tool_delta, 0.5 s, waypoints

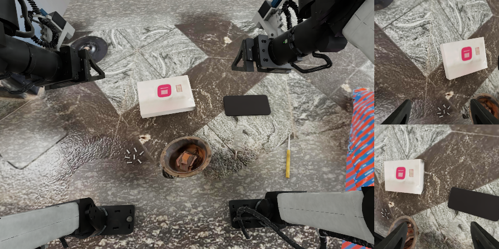R 163 360 305, -37 88 30, 93 31 21, 79. L -239 369 274, 30 88 37, 95 -32 -1, 75. Camera 564, 2 93 38, 100 -2 0

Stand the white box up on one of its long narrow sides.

R517472575525494500491 L507513566476497494494
